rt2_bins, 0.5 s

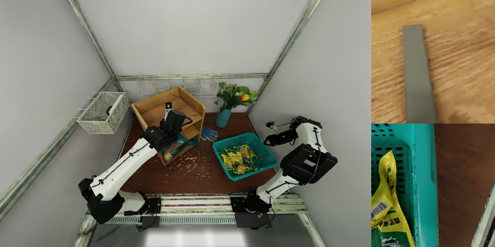R 323 -506 147, 21 16 -97, 26 -96 -10, 59. L 364 136 340, 87 11 -47, 11 -99 -3, 36. Camera -40 57 789, 65 0 -76, -1 -100 -1

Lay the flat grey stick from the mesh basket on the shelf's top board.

0 128 128 129 129 128 128 82 99 120 143 126 135 137 149
